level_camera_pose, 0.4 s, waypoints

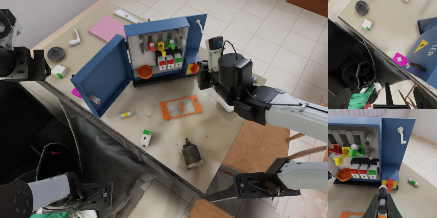R 136 490 425, -29 38 88, 95 -2 32, 14. L -325 389 305, -5 89 46, 100 1 8, 92. Camera 693, 2 88 47, 100 -2 0
R534622356471538588595498532014 L419597326495589546600501508092

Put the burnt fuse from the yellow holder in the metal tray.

R569641354457553573586499551000 L419597326495588546600501508092
